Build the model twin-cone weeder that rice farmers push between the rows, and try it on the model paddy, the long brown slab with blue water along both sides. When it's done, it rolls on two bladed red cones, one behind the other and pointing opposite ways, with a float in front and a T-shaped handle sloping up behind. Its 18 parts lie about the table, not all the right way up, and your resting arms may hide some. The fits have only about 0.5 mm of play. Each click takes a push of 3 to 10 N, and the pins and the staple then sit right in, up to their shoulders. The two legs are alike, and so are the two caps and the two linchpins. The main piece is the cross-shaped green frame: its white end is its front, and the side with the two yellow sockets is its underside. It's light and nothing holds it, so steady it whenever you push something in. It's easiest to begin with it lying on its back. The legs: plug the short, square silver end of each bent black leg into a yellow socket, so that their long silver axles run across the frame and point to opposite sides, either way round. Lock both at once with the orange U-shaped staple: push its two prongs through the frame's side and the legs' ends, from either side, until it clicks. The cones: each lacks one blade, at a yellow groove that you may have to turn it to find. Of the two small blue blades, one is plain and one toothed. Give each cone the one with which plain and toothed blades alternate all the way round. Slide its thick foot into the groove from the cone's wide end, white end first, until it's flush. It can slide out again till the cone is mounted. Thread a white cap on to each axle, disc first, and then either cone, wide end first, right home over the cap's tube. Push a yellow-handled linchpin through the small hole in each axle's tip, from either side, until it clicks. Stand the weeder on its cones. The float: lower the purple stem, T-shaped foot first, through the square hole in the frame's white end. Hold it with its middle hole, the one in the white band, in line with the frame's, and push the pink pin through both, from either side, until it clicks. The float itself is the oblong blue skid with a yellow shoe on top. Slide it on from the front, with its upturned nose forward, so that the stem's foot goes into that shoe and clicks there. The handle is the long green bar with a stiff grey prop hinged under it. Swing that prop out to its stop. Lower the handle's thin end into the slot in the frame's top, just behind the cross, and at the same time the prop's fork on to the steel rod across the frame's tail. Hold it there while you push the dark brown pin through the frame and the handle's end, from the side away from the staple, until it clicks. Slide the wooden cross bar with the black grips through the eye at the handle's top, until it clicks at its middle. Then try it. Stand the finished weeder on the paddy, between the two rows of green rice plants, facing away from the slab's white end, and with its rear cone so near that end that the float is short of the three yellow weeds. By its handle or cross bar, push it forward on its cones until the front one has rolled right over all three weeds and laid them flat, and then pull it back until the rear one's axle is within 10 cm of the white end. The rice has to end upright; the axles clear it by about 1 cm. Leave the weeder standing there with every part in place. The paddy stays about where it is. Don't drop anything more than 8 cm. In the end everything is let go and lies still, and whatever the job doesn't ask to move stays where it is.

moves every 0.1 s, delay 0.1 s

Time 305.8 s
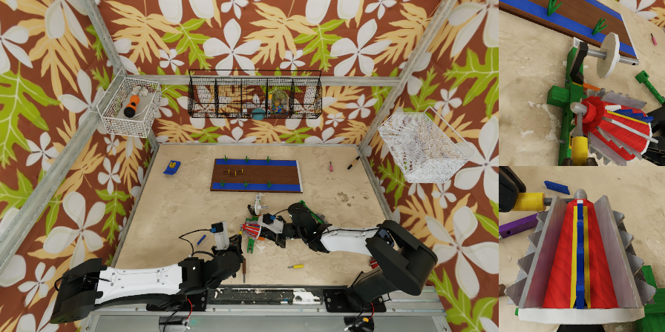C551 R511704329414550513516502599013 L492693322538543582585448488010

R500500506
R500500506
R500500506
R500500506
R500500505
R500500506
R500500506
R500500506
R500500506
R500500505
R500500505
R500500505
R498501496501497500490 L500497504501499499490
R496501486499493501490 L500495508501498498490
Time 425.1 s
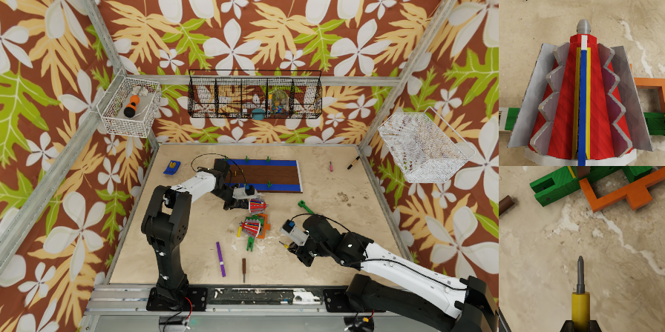C551 R537698314447581525559514579010 L500702357572569490487499401013

R480480523497527516491 L503510495502503503490
R480480523497526517491 L503510495502503502490
R480481523497526518491 L503510495502503502490
R481483522496526519491 L503510495501503503490
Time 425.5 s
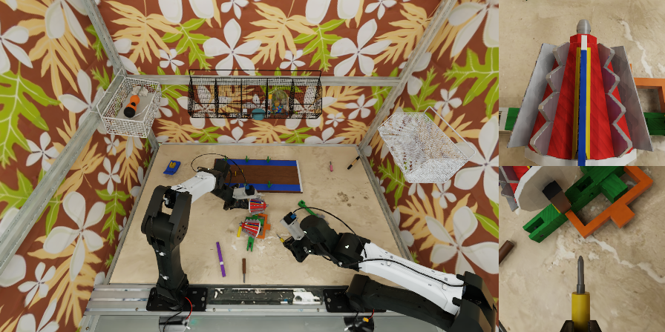C551 R532695318444576533573526564010 L500702357572569490487499401013

R481485522496525520491 L503510495502503502490
R483489521495524520491 L503510495501503502490
R484492520495523519491 L503510495502503502490
R484492518495522519491 L503510495502503502490
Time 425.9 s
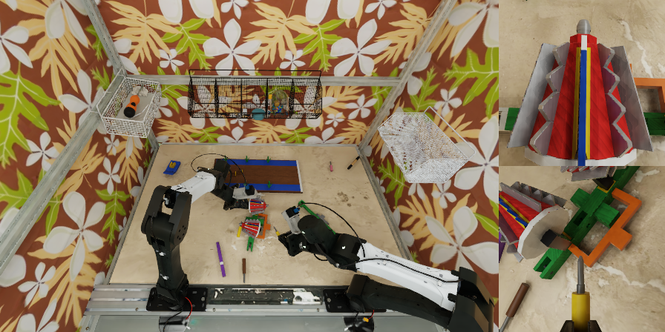C551 R528693322441569541579541545010 L500702357572569490487499401013

R484490518495521519491 L503510495502503502490
R485490518495520520491 L503510495501503503490
R486491518495520520491 L503510495501503503490
R486493517495519520491 L503510495502503502490
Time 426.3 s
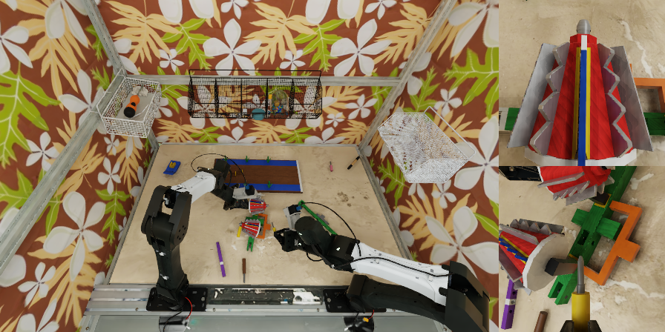C551 R525693326439563548579555528010 L500702357572569490487499401013

R485493517495518521491 L503510495502503502490
R485492517495518521491 L503510495502503502490
R485492517495518522491 L503510495502503503490
R485492517495517523491 L503510495502503503490
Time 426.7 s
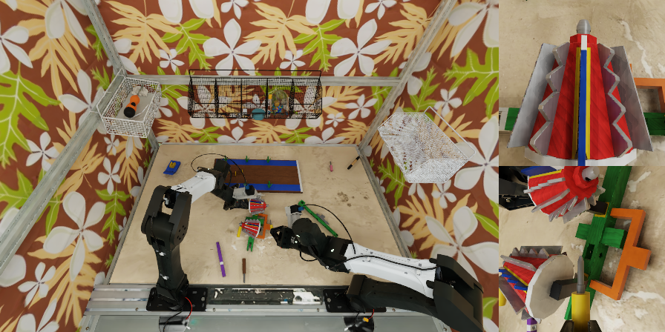C551 R521694329437558552572568512010 L500702357572569490487499401013

R486494517495517523491 L503510495501503503490
R487496518495517523491 L503510495501503502490
R487496517496515523491 L503509495502503502490
R489493515498512519491 L503510495502503503490
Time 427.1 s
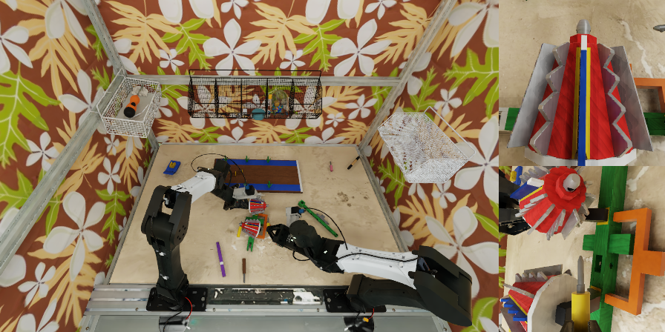C551 R518697332436552557561579497010 L500702357572569490487499401013

R493489515500509515491 L503510495501503503490
R495486516502506511491 L503510495501503503490
R498488517502505508491 L503510495502503503490
R499492516501504505491 L503510495502503502490
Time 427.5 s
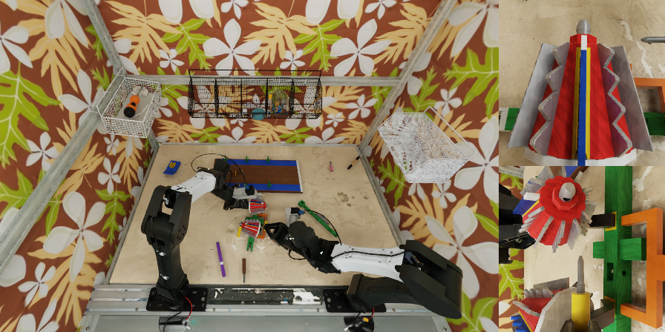C551 R517697334435546560554584493010 L500702357572569490487499401013

R499493516501503504491 L503510495501503502490
R497492514502502504491 L503510495501503503490
R495491511502501504491 L503510495501503503490
R494488509503501504491 L503510495502503503490
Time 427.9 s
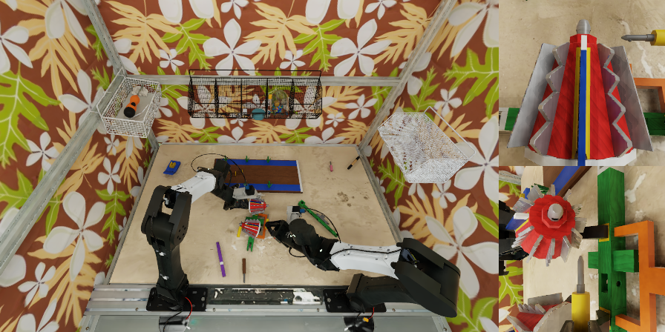C551 R518698336436548560554584491010 L500702357572569490487499401013

R494487509503501504491 L503510495502503503490
R494487509503501504491 L503510495502503502490
R494487509503501504491 L503510495502503503490
R495487509503502504491 L503510495502503503490
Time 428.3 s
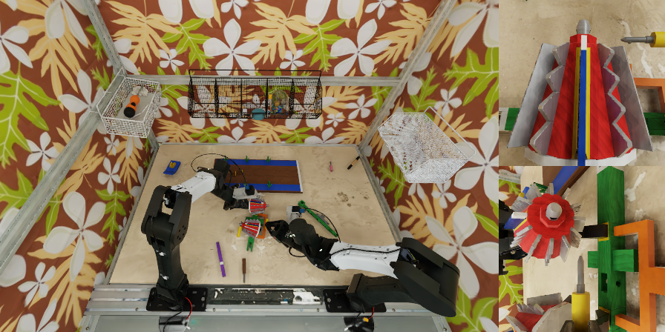C551 R518698336435548560554584491010 L500702357572569490487499401013

R495487509503502504491 L503510495501503503490
R495487509503502504491 L503510495501503503490
R495487509503502504491 L503510495501503503490
R495487509503502504491 L503510495501503503490
R495487509503502504491 L503510495502503503490
R496489509503502504491 L503510495502503502490
R498493507502502503491 L503510495502503503490
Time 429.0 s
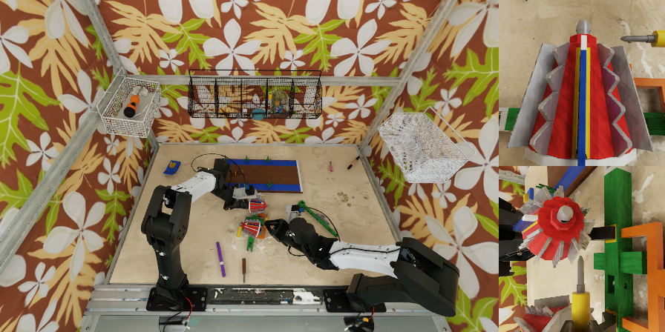C551 R517696337434545561551585493010 L500702357572569490487499401013

R500497504 L503510495501503503490
R500499502 L503510495501503503490
R500499502 L503510495501503503490
L503510495501503503490
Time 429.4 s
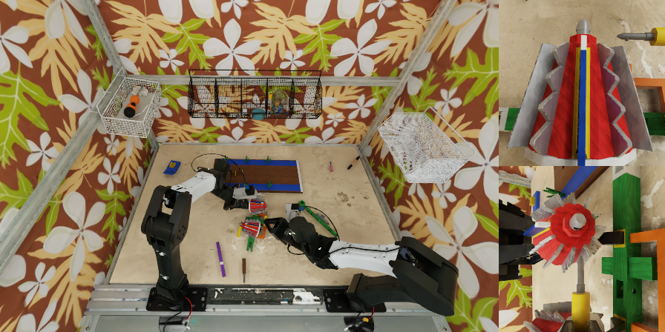C551 R517695338434544561550586493010 L500702357572569490487499401013

L503510495501503503490
L503510495501503503490
L503510495502503503490
L503510495502503503490
L503510495501503503490
L503510495501503503490
L503510495501503503490
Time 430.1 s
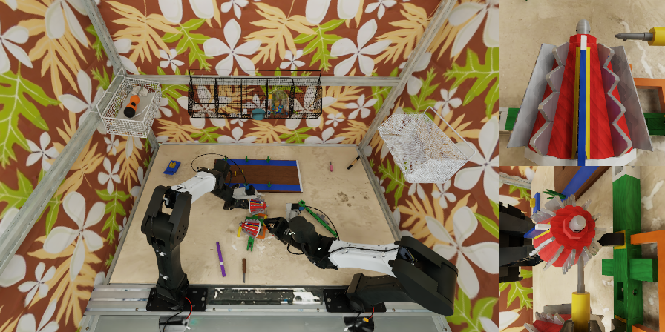C551 R517695338434543562550586493010 L500702357572569490486499401013

L503510495501503503490
L503510495501503503490
R500500503 L503510496502503503490
R501500505 L503510495501503503490
R501499508 L503510495502503503490
R501499508 L503510495502503503490
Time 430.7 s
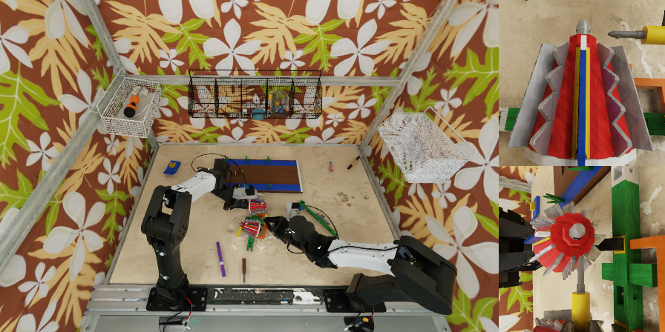C551 R517695340436543563550586492010 L500702357572569490486499401013

R499499504 L503510495502503503490
R498500500500496499491 L503510495501503503490
R497501497500496499491 L503510495501503503490
R497501497500496499491 L503510495502503503490
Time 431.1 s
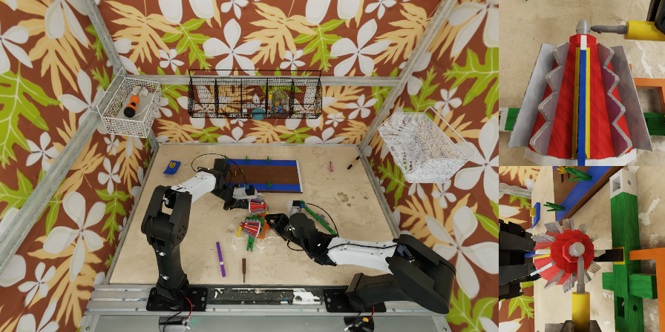C551 R518694342436543564549587491010 L500702357572569490487499401013

R497501497501497499491 L503510495502503503490
R498501497501497499491 L503510495501503503490
R498501497501497499491 L503510495501503503490
R498501497501497499491 L503510495502503503490
R498501497501497499491 L503510495502503503490
R498501497500497499491 L503510495501503503490
R498501497500497499491 L503510495501503503490
R498501497501497499491 L503510495501503503490
R498501497501497499491 L503510495501503503490
R498501497500497499491 L503510495502503503490
R498501497500497499491 L503510495502503503490
R498501497500497499491 L503510496502503503490
R498501497501497499491 L503510495501503503490
R498501497501497499491 L503510495501503503490
R499501497501497499491 L503510495502503503490
R499501497 L503510496502503503490
R499501497 L503510495501503503490
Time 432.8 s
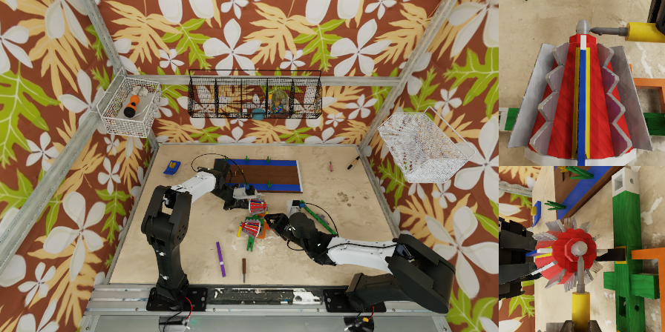C551 R517694342436543563549587491010 L500702357572569490486499401013

R499501497 L503510495501503503490
R499501497 L503510495501503503490
R500501498 L503510496502503503490
R500501498 L503510496502503503490
R500502501 L503510496501503503490
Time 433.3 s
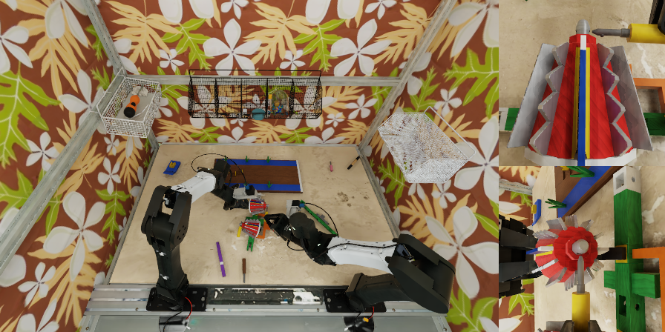C551 R517694342435543563550586492010 L500702357572569490486499401013

R500502504 L503510495501503503490
R500502504 L503510495502503503490
R499501502 L503510496502503503490
L503510496502503503490
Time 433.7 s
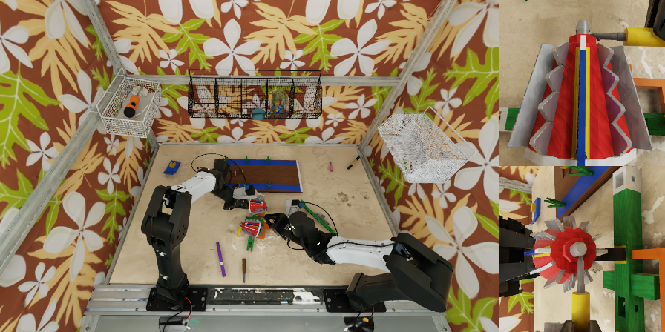C551 R517695342434543562550586492010 L500702357572569490487499401013

L503510495501503503490
L503510495501503503490
L503510495502503503490
L503510495502503503490
L503510495502503503490
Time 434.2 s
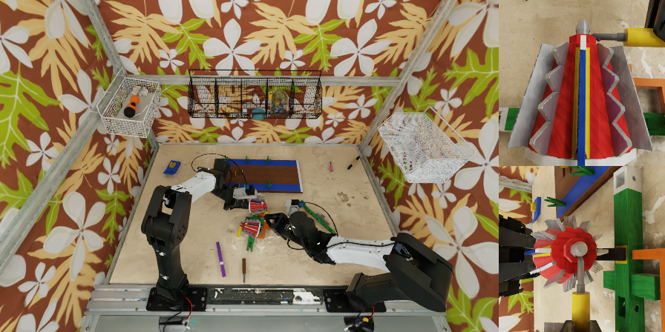C551 R517695342434543562550586493010 L500702357572569490487499401013

L503510495502503503490
R504497508501503500491 L502508490499503502490
R507494515503506501491 L501507485496504501490
R510491522504508501491 L501508478494506502490
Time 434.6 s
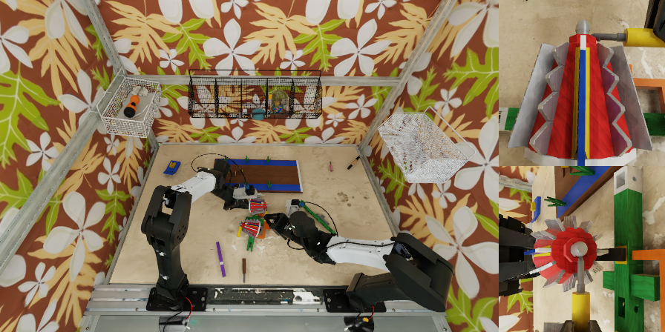C551 R517695343434543561550586493010 L500702357572569490487499401013

R514488528506511501491 L502509472493508502490
R513490525505510500491 L502509472493507502490
R511490519505508501491 L500509474492506502490
R510489520505508501491 L500509474492506502490
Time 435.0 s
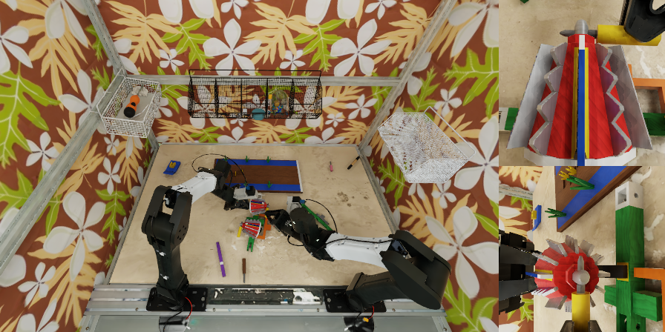C551 R518695346435543563550586493010 L501702356572569489486500401013

R510489521505508501491 L500509474493506502490
R515485527507512501491 L500510467490507502490
R519482531508515502491 L500511458487509502490
R523478536510518502491 L501511450485511502490
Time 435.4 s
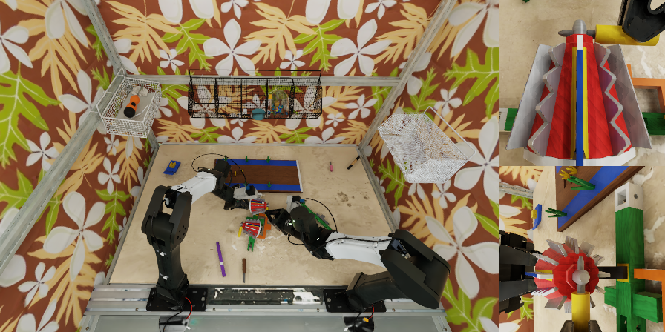C551 R518695347435542563550586493010 L501702357572569490486499401013

R527474541512522502491 L500511443483513502490
R527474540511522502491 L500511443483513502490
R527474539511522502491 L500511443482512502490
R527474539511522502491 L500511443482512502490
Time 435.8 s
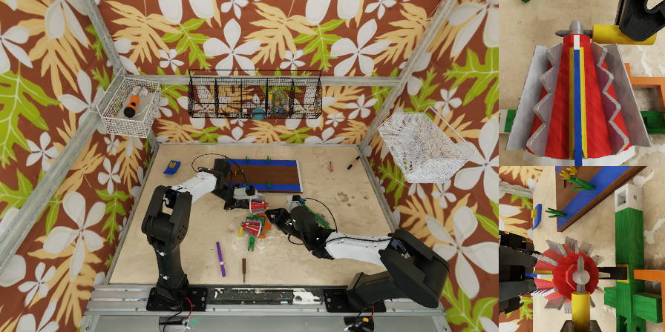C551 R518695347435542563550586494010 L501702357572569490486500401013

R527474539511522502491 L500511443482512502490
R521479532509518502491 L500511453485510502490
R515484525507514502491 L500510463488508502490
R515484525507514502491 L500510463488508502490
R512487520505511502491 L500509470491506502490
R509490515504508501491 L500509476493505502490
R506493512503507501491 L500508481494504502490
R506493512502507501491 L500508481494504502490
R504495509502505501491 L499508485495503502490
R503496507501504501491 L499507488496503502490
R502498504500503501491 L499506490497502502490
R500499502500502501491 L499506493498501502490
R499500500499501500491 L499505496499501502490
R498501498498499500491 L499505499500500502490
R498502498 L499505499
R498502498 L499505498
R498502498 L499505498
R498502498 L498505498
R498502498 L498505498
R498501498 L499505498
R498502498 L498505498
R498502498 L499505498
R498502498 L499505498
R499501499499500500520 L499505498
R501501500500500500520 L498505498
R506497494500500500516 L498505498
R512494488 L499505498
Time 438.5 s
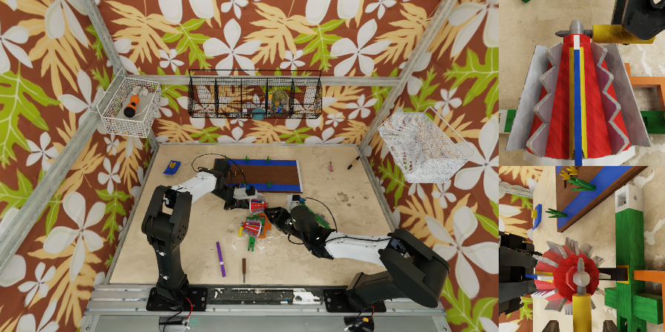C551 R518695348435542563550586494029 L501702357572569490486500401013

R519489478 L499505498
R526490471 L498505498
R526494473500499498500 L498505498
R523498478501499497500 L499505498
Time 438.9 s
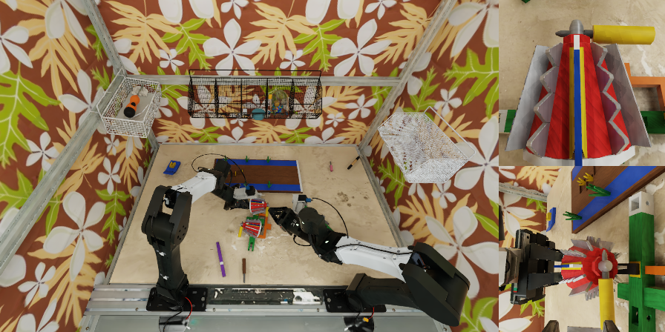C551 R524684343433535565545589499029 L501702357572569490486500401013

R516500487505498496500 L498494499
R511498494509498497500 L498483499500500501490
R507494499512498498524 L497472500
R505487501516498499524 L498462501
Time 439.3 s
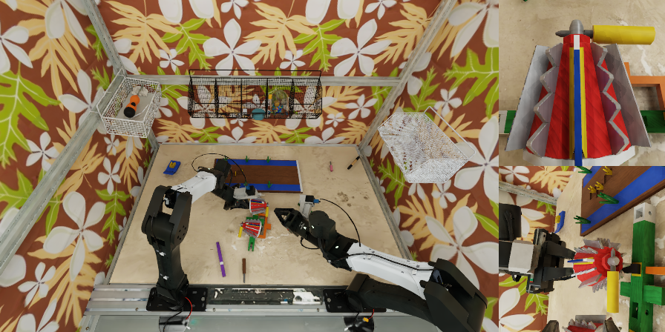C551 R527682342433531568547588506040 L500702357570571489486499401013

R504480502518498501512 L490459491499497497490
R503477503519498502500 L483457480497495494490
R503484500514498501500 L485460479497495492490
R502485499513499501500 L481462474495493492490
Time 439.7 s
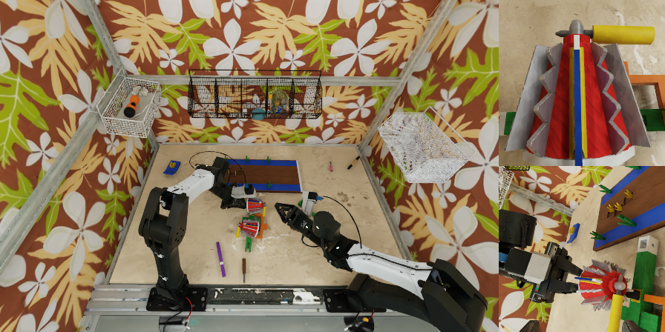C551 R528675345433517572545586522052 L494698354566574490490495401013

R501488499512499500500 L481466471494492491490
R501491499511499500500 L481469470493491491490
R502489501513500500500 L480465467489488490490
R503486502515500500500 L481463468487485489490
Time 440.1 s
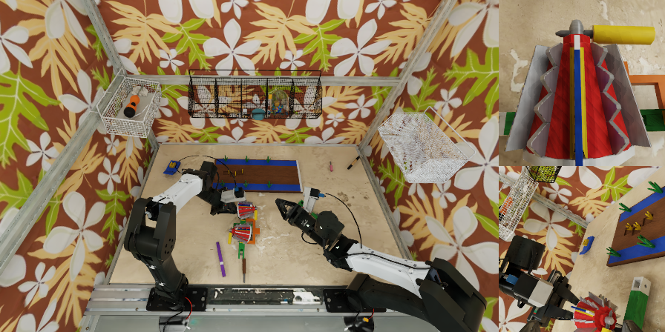C551 R528670347432508573544584532052 L486696347566574491499489401013

R503482502518500500500 L482462467484482489490
R503479502519501501500 L485461467482481488490
R502478501520501501500 L490461469481481487490
R502478501520501501500 L493462470480481486490
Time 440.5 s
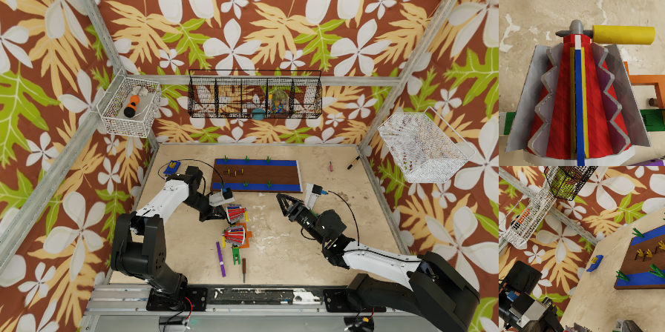C551 R528663350434494575545577546052 L476692339567574493518476405013

R503477501520502500500 L495462472479480486490
R503475501520502500500 L498462473479480485490
R502480498515501501500 L501462476479479485490
R501485496510500501500 L503462477479479485490
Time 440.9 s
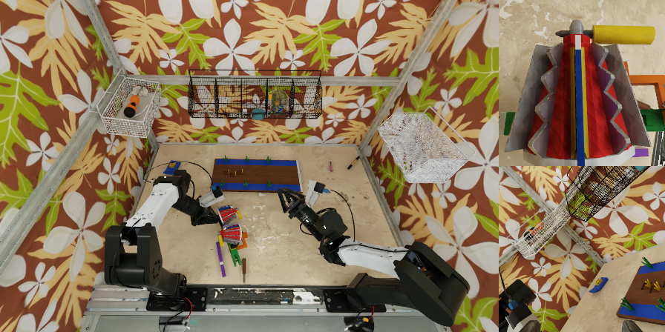C551 R529658352437481575547568557052 L470688334569572494535459416013

R499490495506499501500 L505462480479479485490
R498494495503498501500 L507462483479479485490
R498498496 L510462486479479485490
R498499496 L511461489480478485490
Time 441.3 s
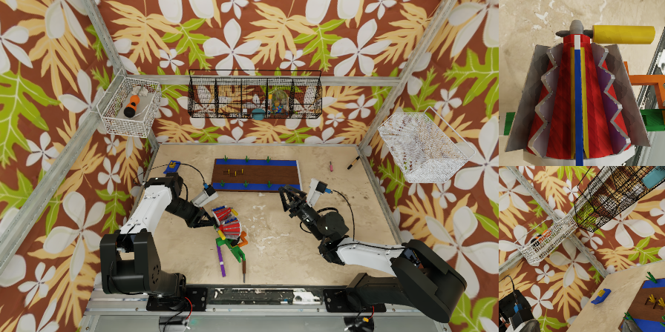C551 R529655352437477574547565560052 L468685330571570493549444434013

R498501496 L513459493480478485490
R498501496 L515457497481478485490
R498501497 L517455501482478485490
R498501497 L519455503482478485490
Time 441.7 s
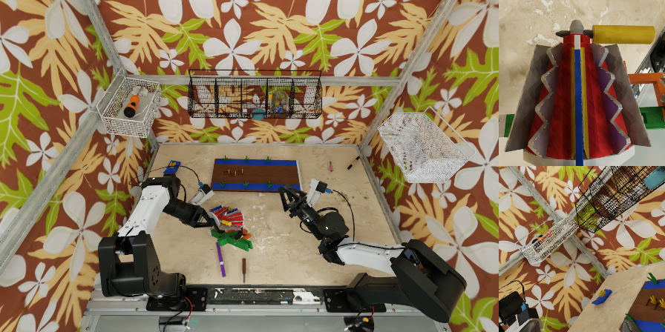C551 R529655352437476574546565560052 L468682329573568492560432458013

R498501497 L521455506482478485490
R497501496 L523455507482479484490
R497501496 L527455510482479484490
R497501496 L529455512482480484490
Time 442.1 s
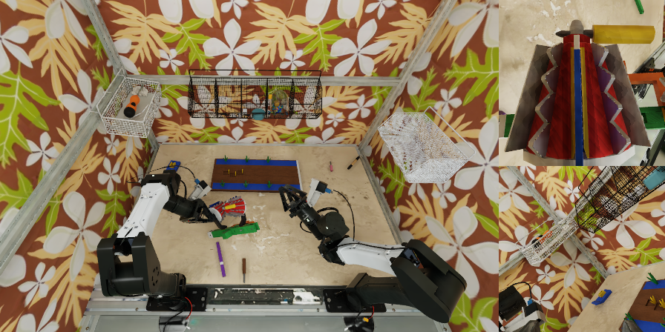C551 R530655352437476574546565560052 L470678331575566494565425485013

R497501496 L531456516482480484490
R497501496 L532456521483480484490
R497501496 L535457525483480484490
R497501496 L537457528483481484490
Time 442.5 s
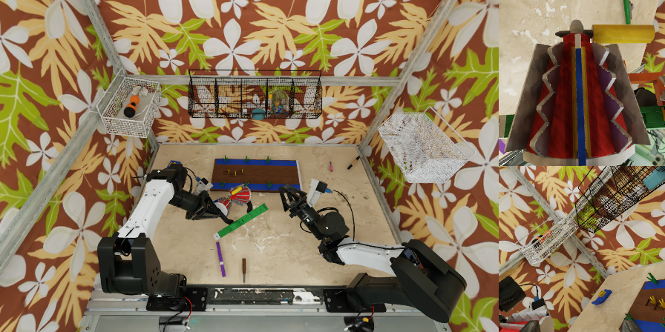C551 R530655352437476574546565560052 L477674335577564495564425515013

R497501496 L541457533485482483490
R498501497 L542457535487484483490
R499501497 L537458530492487484490
R499501498 L534459528496491484490
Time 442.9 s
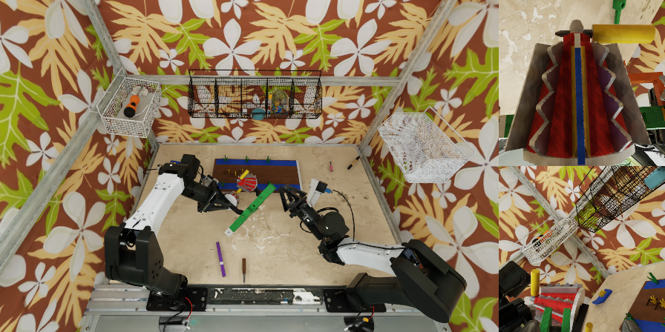C551 R529655352437476574546565560052 L486672343578562496558430541013

R499501498 L530459524500494484490
R500501498 L529460523502496485490
L527460520504498485490
L524459517506499485490
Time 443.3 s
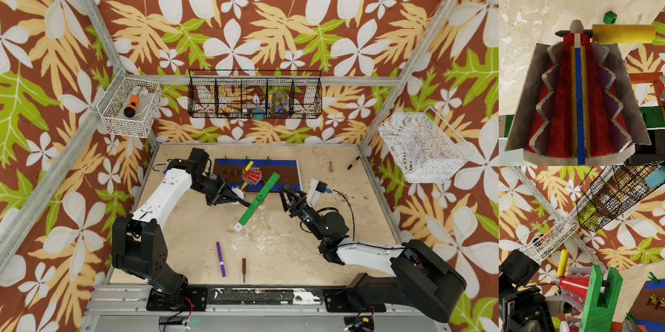C551 R529655351437476574546565560052 L492671349579561497552434554013

R500501498 L521460514508500486490
R500501498 L520460513509501486490
L519460512509502486490
L519460513510503486490
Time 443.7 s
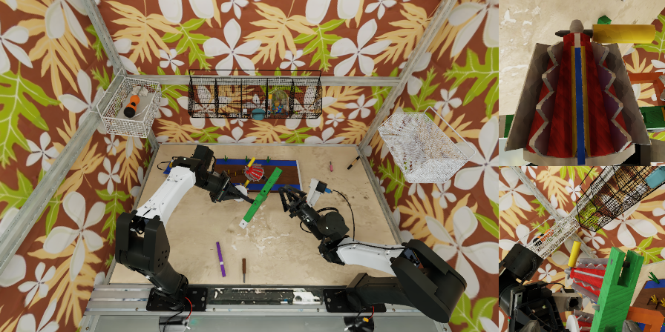C551 R529655351437476574546565561052 L494670351580560498550436558013

L519461513510503486490
L517461510511503486490
R500503500 L515461507512504487490
R500504500 L513461506512504487490
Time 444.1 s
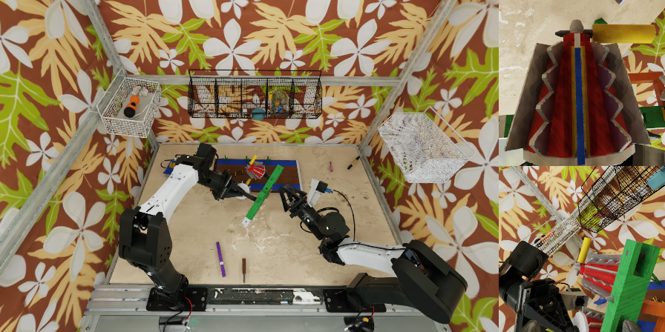C551 R529654351437476573546565561052 L496670353580560498549437560013

R500504500 L512461505513504487490
R500504500 L512461505513505487490
R500504500 L512461505513505487490
R500504500 L512462505513505487490
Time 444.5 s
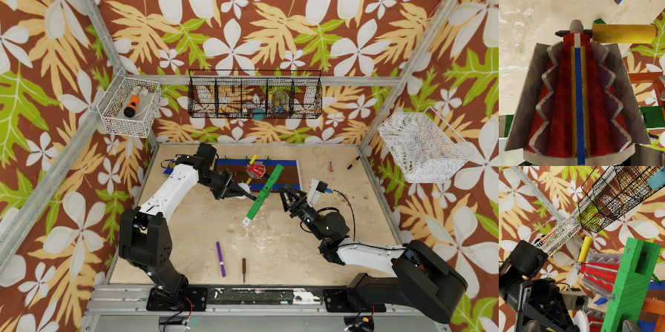C551 R529655351436476573546565561052 L496670353580560498548437560013

R500504500 L512462505513505487490
R500503500 L512462505513505487490
R500503500 L512462504513505487490
L512462504513505487490
L512464503512505487490
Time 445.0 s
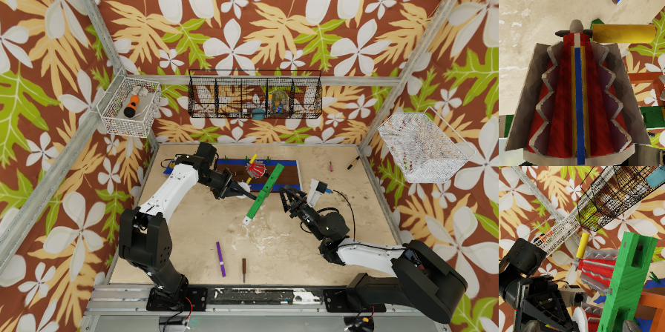C551 R529655351436476573546565561052 L496669354581559499548435559013

L510467502510505488490
L510468501510505489490
L510468501510504489490
L509469500509504489490
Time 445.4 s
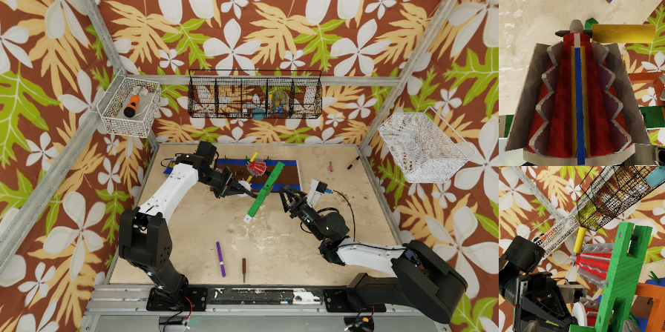C551 R529655351436476573546565561052 L496668355581558500547434558013

L509470500509504489490
L509470500509505489490
R497503505498499503500 L509470500509505489490
R494505509496498505500 L509470500509505489490
R495504508496498505500 L509470500509504489490
R494499508497497507500 L509470500509504489490
